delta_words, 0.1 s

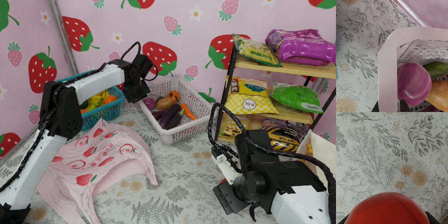R 170 498 282, -1 90 44, 89 -20 42, 71. L -131 520 734, -2 83 55, 86 -27 43, 18. Camera 615, 0 63 78, 100 0 0

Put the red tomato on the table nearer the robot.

R right 8 down 24 near 28 tipnear 3 ccw 1 tipleft 1 close 13 L right 0 close 5
